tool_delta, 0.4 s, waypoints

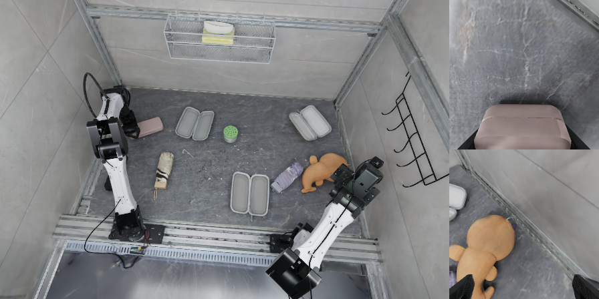R 476 782 344, 56 63 54, 69 0 -72, 93. L -411 961 665, 2 100 0, -43 1 90, 68. Camera 985, 2 86 51, 100 -2 0

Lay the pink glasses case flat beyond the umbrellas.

R497498497502498498501 L501500503501501500525
